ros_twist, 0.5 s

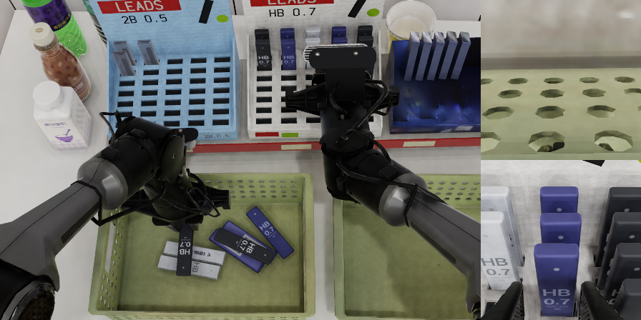R 511 -11 129, 88 7 -48, 8 -100 0, 25. L 313 194 33, -3 -2 -100, 9 -100 2, 19. Camera -3 -3 879, 44 14 -89, 10 -99 -10

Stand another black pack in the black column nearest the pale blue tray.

right_twist: {linear: {x: -0.071, y: -0.002, z: 0.061}, angular: {x: 0.05, y: -0.01, z: -0.03}}
right_gripper: {position: 0.025}
left_twist: {linear: {x: -0.004, y: 0.008, z: 0.073}, angular: {x: 0.27, y: -0.26, z: -0.08}}
left_gripper: {position: 0.007}
